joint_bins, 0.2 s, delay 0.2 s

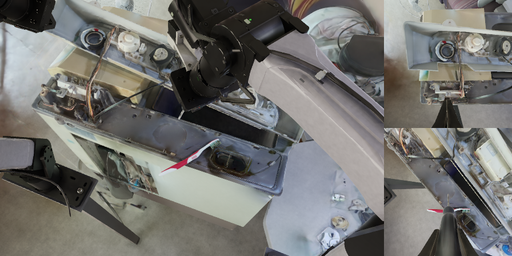R joints 57 99 100 -68 -1 8, 211 32 232, 18 34 -92, 77 -64 -9, 23. L joints 17 67 73 -68 9 14, 260 367 245, 47 0 -88, 2 -100 0, 0. Camera -76 -77 705, 42 16 -89, 36 -93 0

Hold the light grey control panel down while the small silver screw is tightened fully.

132 137 130 135 130 139 37 128 129 128 128 128 128 0
